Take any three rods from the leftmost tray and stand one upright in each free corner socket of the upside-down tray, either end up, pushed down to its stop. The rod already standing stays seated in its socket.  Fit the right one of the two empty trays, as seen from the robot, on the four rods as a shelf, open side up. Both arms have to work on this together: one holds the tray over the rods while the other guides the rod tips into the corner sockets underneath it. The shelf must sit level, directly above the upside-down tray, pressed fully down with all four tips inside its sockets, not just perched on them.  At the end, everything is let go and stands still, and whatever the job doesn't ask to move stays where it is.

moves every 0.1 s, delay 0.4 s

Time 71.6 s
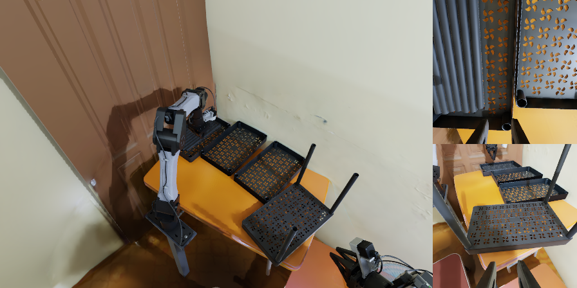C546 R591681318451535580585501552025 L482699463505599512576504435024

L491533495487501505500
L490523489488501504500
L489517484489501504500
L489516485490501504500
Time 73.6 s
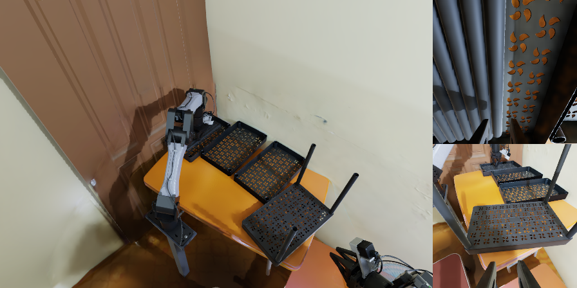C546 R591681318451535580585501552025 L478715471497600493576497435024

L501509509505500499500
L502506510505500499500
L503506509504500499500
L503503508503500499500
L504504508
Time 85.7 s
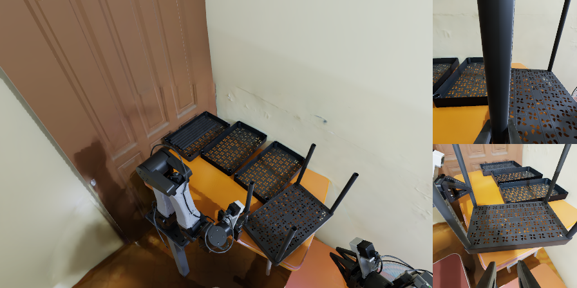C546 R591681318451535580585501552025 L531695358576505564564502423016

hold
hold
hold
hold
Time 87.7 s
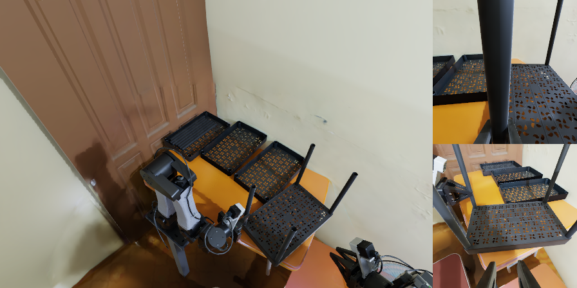C546 R591681318451535580585501552025 L531698357579507561561504421023

L499502501
hold
hold
hold
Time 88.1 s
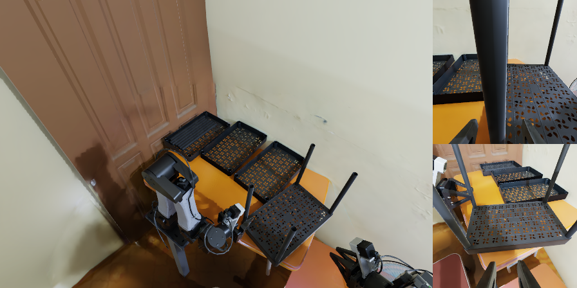C546 R591681318451535580585501552025 L531699357579506561561503421050

hold
hold
hold
hold
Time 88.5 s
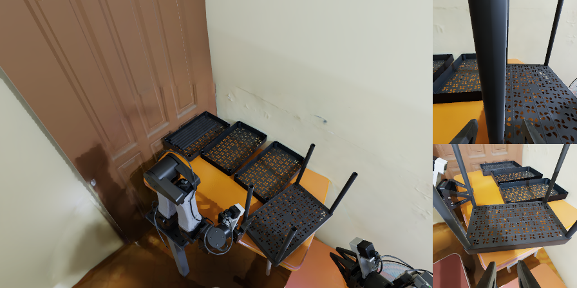C546 R591681318451535580585501552025 L531699357579506561561502421050

hold
hold
R491493500499501505500 L492509503503499506500
R482487500498501509500 L484517505505497512500
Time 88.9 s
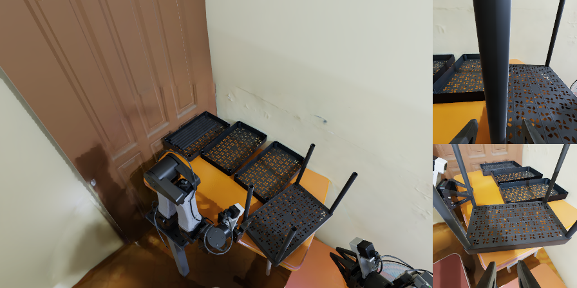C546 R591681318451535580585501552025 L531699357578506562562502422050

R471479499499501510500 L481514505503497512500
R463475499500501511500 L482506502500498508500
R464475500501501509500 L485499500498498505500
R468475502501501508500 L485498500498498504500
R475476506502502506500 L485495500497497504500
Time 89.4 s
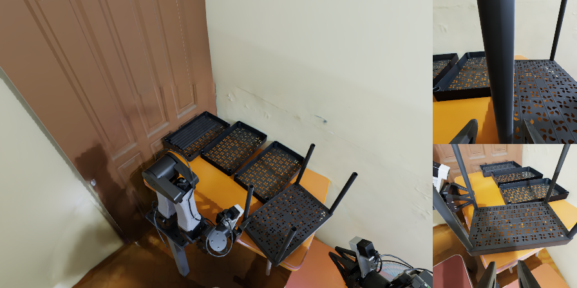C546 R589679318451535580586503552025 L529702358577509563563508422050

R479478508503504504500 L485493501496497504500
R483481511504505501500 L483492502495497506500
R487482514504507499500 L479494505495497508500
R491485518505507498500 L479495502494500514500
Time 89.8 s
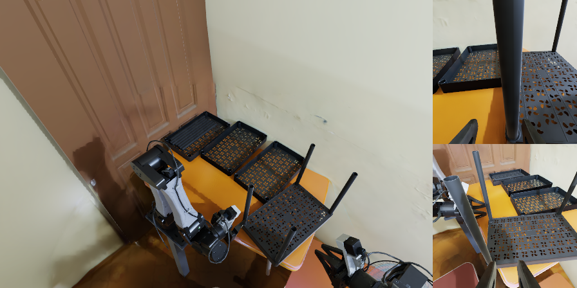C546 R575671317447531579584505554025 L525703357576515563562509422050

R494486521507508497500 L479496499493503518500
R497490523507508497500 L491492502491508518495
R498490525507507497500 L502490506490512516495
R499491525507507497500 L513488518491512511495
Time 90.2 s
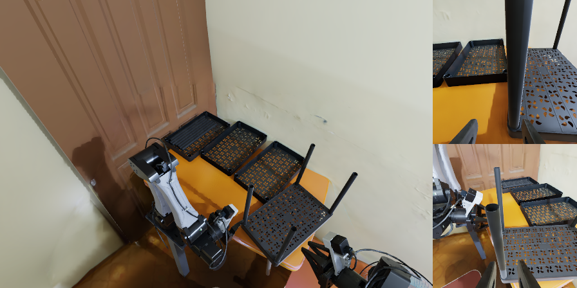C546 R564665316443528577581504558025 L522701356575521563563508423050

R499492525507506497500 L520490525494513507495
R497497521504504498500 L527492528495513505495
R496499517503502498500 L532490527495514502495
R499497514504502498500 L535489534494513501495
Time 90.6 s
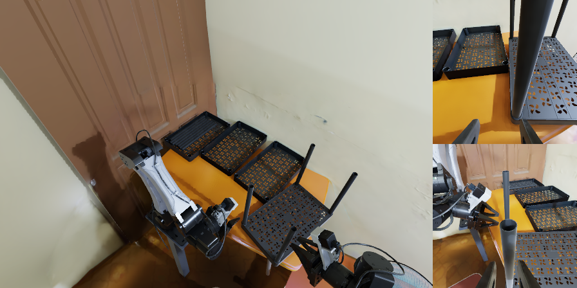C546 R557664320441527576580503561025 L520697360574538555559504419045

R503495513505504498500 L537489539494513500495
R506493512506505499500 L537492548494510501495
R506493511506505499500 L540492552494508502495
R506493510506504499500 L542487555493506501495
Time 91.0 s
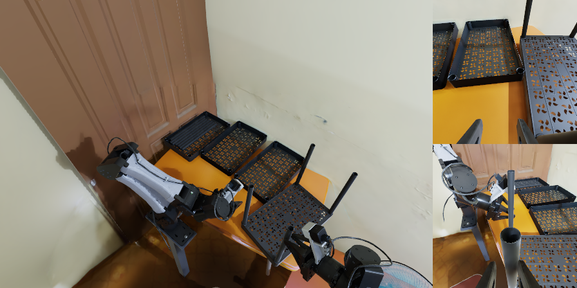C546 R554666322439529574578504563025 L524697374571545554560503420038

R506493510506504498500 L543482558493504499495
R505493509506503498500 L542480560494503499495
R504493507505503499500 L540484562494503500495
R502495505504502499500 L538486562495502501495
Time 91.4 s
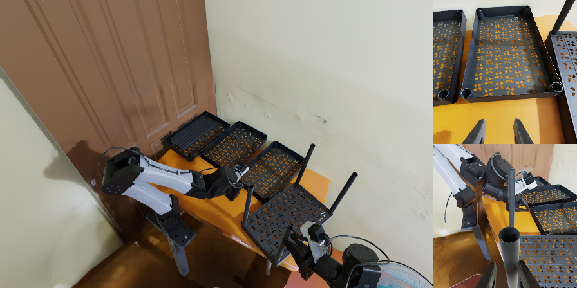C546 R554666323439529574578504562025 L529704398559560554565504424030

R501496503 L535488561495501501495
R500497501 L535491554496501499495
L533493549498501497495
L528502535500502496495
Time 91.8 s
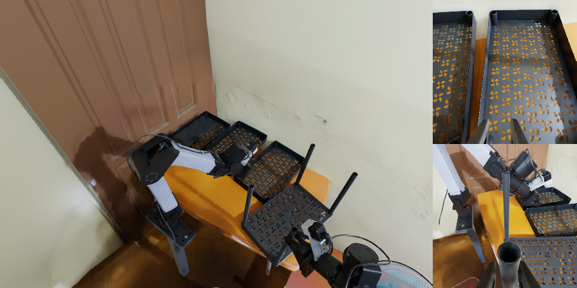C546 R555665324442528577580501560025 L538702418554565553569503427024

L524508525501503495495
L518513514500503496500
L516512511499503496500
L515499509500503495500
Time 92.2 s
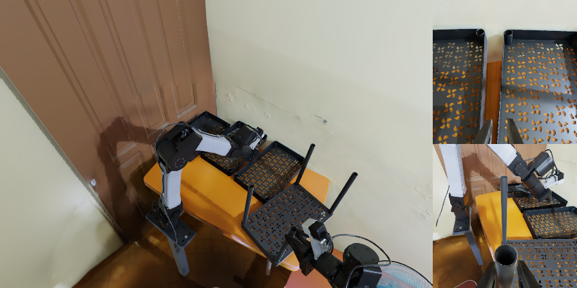C546 R555664325443526578580500560025 L547703437550567554572502431017

L515489509501503494500
L515482509502503493500
L515481509503503492500
L514483508502503493500
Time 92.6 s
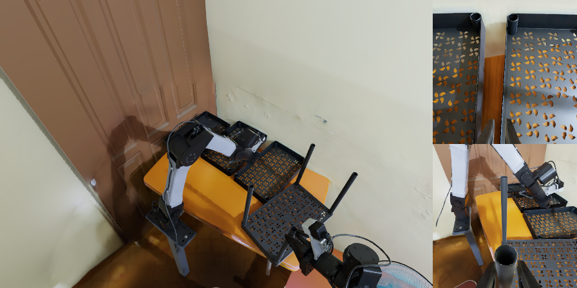C546 R555664325443526578580500560025 L548713439547571552572503431013

L513484507502503493500
L511486506502502494500
L508491503501502496500
L504496501
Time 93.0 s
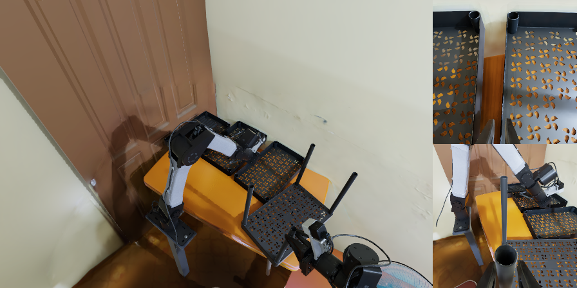C546 R555664325443526578580500560025 L549713440548571552572503431013

L502498500
hold
hold
hold
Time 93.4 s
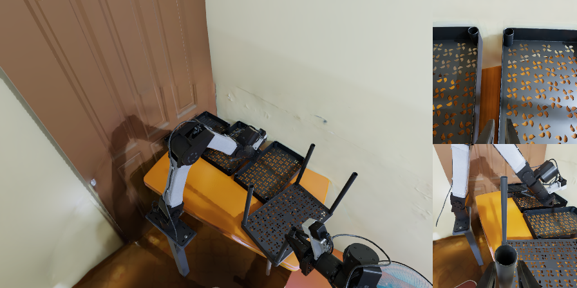C546 R555664325443526578580500560025 L551710442552568552571500429013

L500508503
L502514506
L502513505
L501513503
L501509502
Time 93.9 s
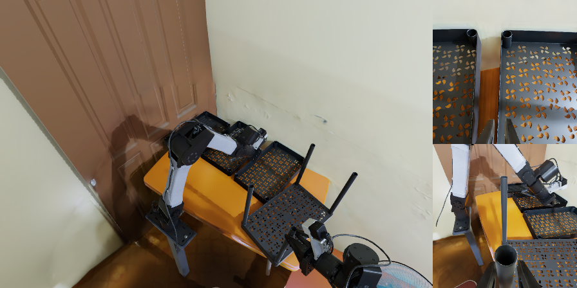C546 R555664325443526578580500560025 L552709442553567552570499429013

L501508502
L499512500
L498513499
L497514498
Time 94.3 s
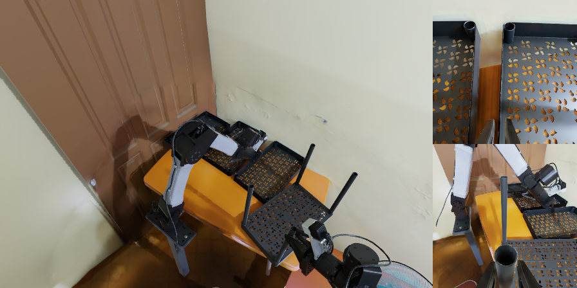C546 R555664325443526578580500560025 L552714443552568551570500429013

L495516497499500501495
L494517497499500502495
L493518496
L493517495
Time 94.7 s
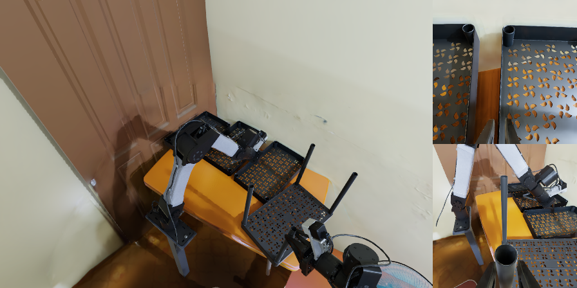C546 R555665325443526577580500560025 L553715444553566552570499429013

L492515494498500502500
L492513494498500502500
L492513494498500502500
L492512494498500503500
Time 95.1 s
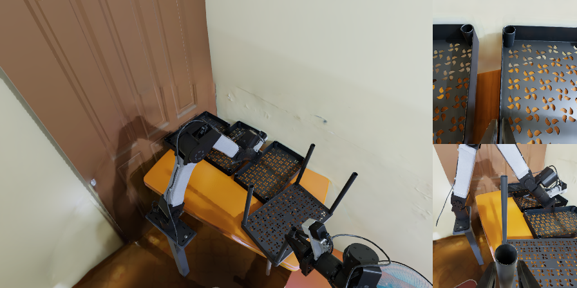C546 R555665325443527577580500560025 L554717445554566553570500429008

L492512494498500503500
L493511495498499503500
L495507497
L497504499
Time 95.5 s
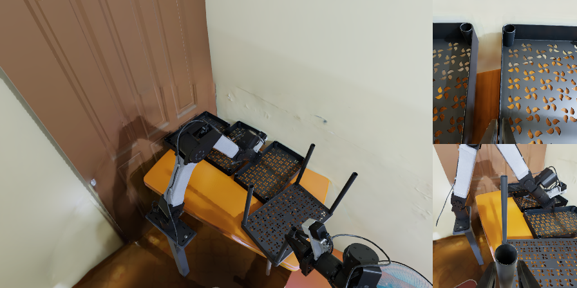C546 R555665325443527577580500560025 L554717445554565553570499429008

L498503499
L499502500
hold
hold
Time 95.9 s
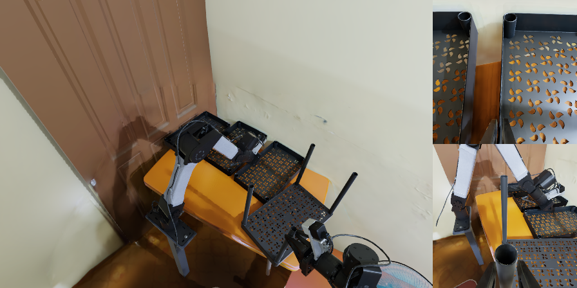C546 R555665325443527577580500560025 L552719443553567552570500429008

hold
L499500500500500500492
L499500500500500500492
hold
hold
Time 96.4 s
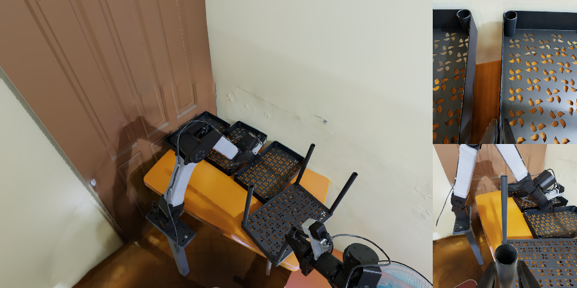C546 R555665325443527577580500560025 L552720443553567552570500429008

hold
R500499500500500500495 L496499496498500502498
R500499500500500500495 L492497493496500505498
R500499500500500500495 L489484492495501505498
R500499500500500500495 L487472491494501506498
R500499500500500500495 L483459490494502506498
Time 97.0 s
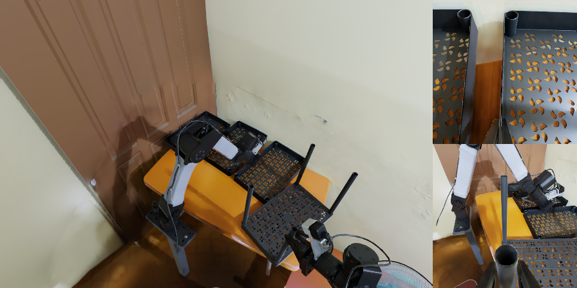C546 R555665325443527577580500560025 L552720443553567552570500429003

R500500500500500500495 L482450491495502505498
R500500500500500500495 L482434491497503503498
R500500500500500500495 L485419492498503501498
R500500500500500500495 L492403494499503498498
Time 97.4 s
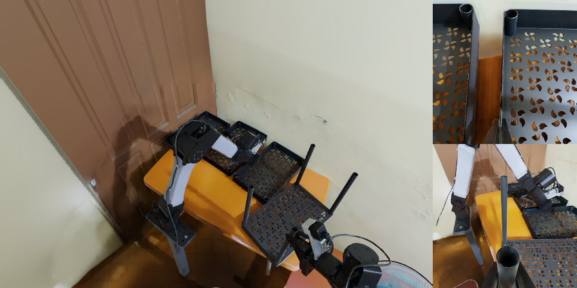C546 R555665325443527577580500560018 L550719442550571549570500429003

R500500500500500500509 L497395495500504496498
L497396493500504496498
L494401490499504497498
L491405487498504499498
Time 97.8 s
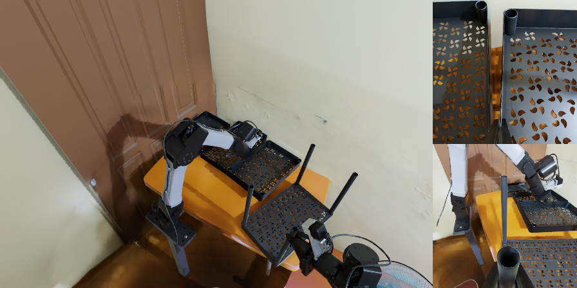C546 R555665325443527577580500560017 L543706440543578545570502429003

L490405485498504499498
L490407484498504499498
L490417484497503500498
L497431486498503499498
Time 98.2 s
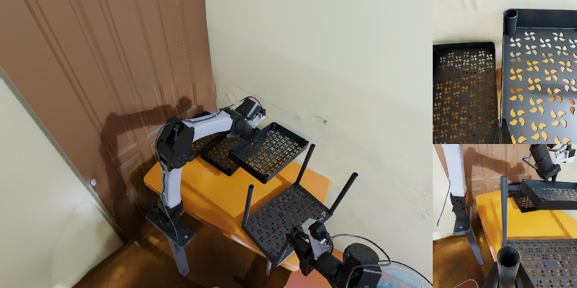C546 R555665325443527577580500560017 L544679442546577545570501428003

L501439486500502497498
L507447476504501493498
L512450465507500489498
L511466447506500489498
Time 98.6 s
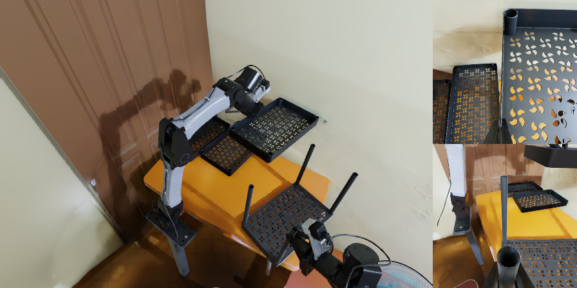C546 R555665325443527577580500560017 L544646441550572548569500427003

L508467436507498488498
L500467430507497486498
L499463431509496483498
L501469434507496484498
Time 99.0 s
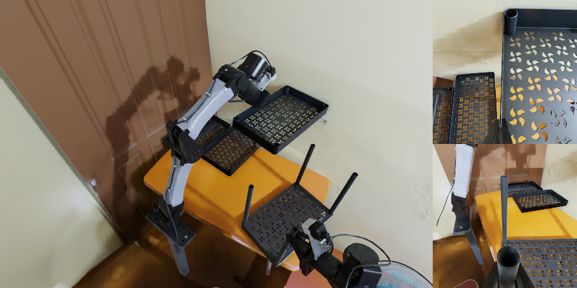C546 R555665325443527577580500560017 L548636437553570548567500426003

L503476437506496485498
L510480446504497485498
L512485454503498486498
L515485467503498486498
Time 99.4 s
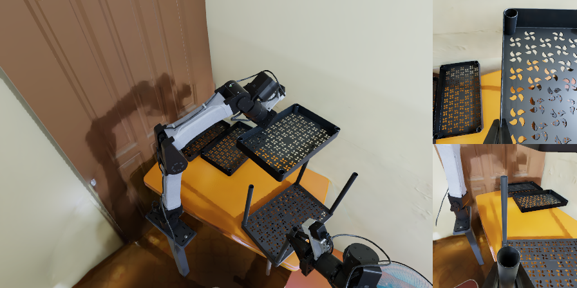C546 R555665325443527577580500560017 L551638412554570546563502423003

L517485474503498486498
L514484481502498487498
L512486484501499489498
L508484491501499490498
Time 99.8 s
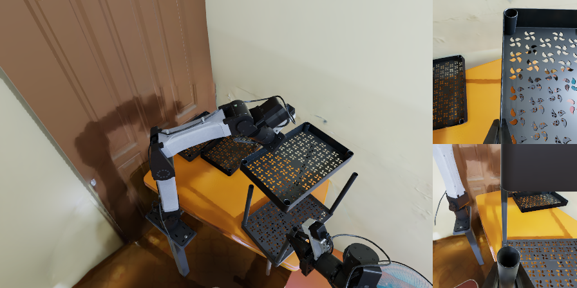C546 R555665325443527577580500560017 L555643392556570544559504419003

L506483496501498490498
L504481499501497490498
L504479500501497490498
L503479499501497490498
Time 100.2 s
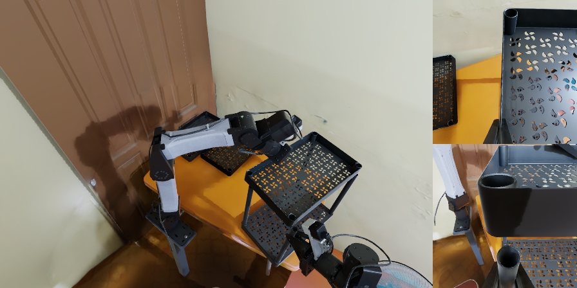C546 R555665325443527577580500560017 L559646385558569543557504418003

L503479499501498490498
L503480499501498491498
L500483500501499493498
L498486500501499495498
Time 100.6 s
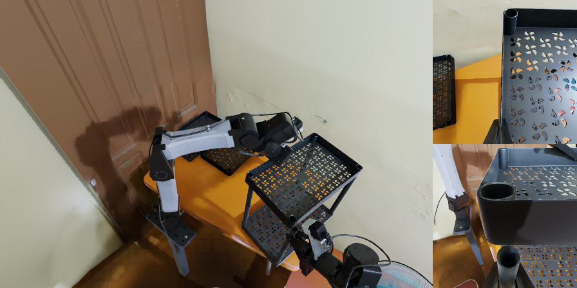C546 R555665325443527577580500560017 L559646384559568544557503418003

L497488500500499496498
L497491500
L498495500
L500498500
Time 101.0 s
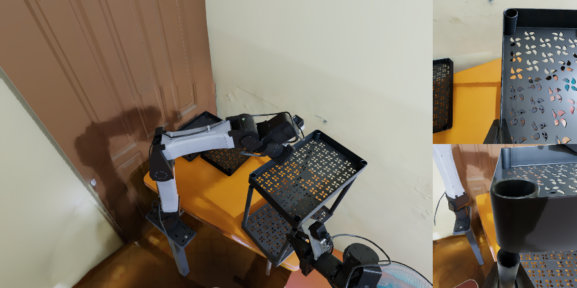C546 R555665325443527577580500560017 L561644384561565545559501419003

hold
hold
L501501497
R501500500 L501503495
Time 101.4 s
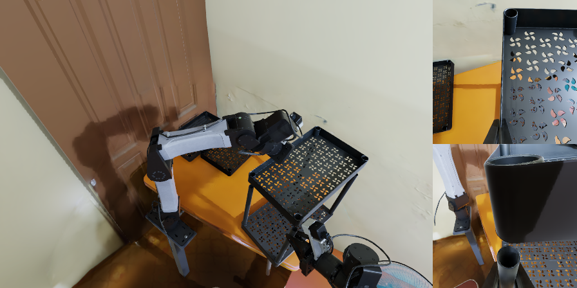C546 R555665325443527577580500560017 L560642384563563546559500419003

L501505493
L501506494499500499498
L500509496
L499513499
L500514499
L500512499
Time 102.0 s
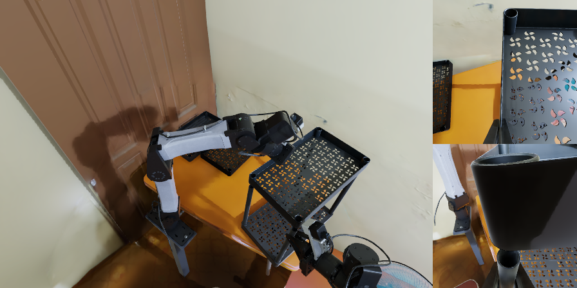C546 R555665325442527577580500560017 L561642383564562545559499419003

L500509500
L500508500
L499508500
L499508500
